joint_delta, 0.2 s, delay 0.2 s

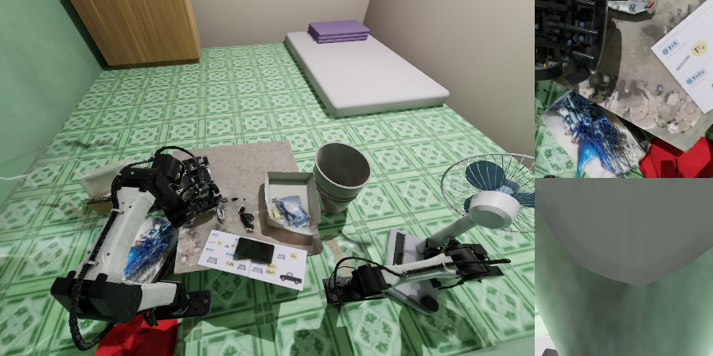R joints -88 159 73 60 -63 -23, 168 -784 -82, 90 -38 -20, -39 -92 -1, 54. L joints -10 78 84 -84 -1 50, 247 272 235, 20 -2 -98, -85 -51 -17, 93. Camera -117 8 849, 62 -4 -79, -8 -100 -1

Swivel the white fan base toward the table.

R509490543338400391457 L500500500500500500501
